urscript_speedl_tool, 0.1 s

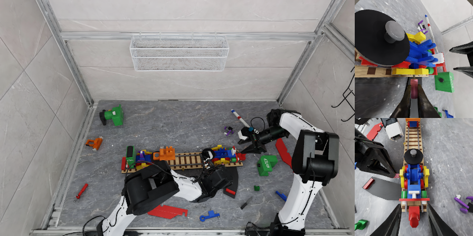R 299 781 478, -72 69 -4, -7 0 100, 45. L 208 837 403, 46 51 72, 71 -71 5, 12. Camera 888, 1 77 64, 100 -1 0

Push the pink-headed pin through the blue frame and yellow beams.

speedl(in_tool([0.000, 0.000, 0.000, 0.00, 0.00, 0.00]), a=5) # right
rq_move(131) # right
speedl(in_tool([0.000, 0.000, 0.000, 0.00, 0.00, 0.00]), a=5) # left
rq_move(255) # left
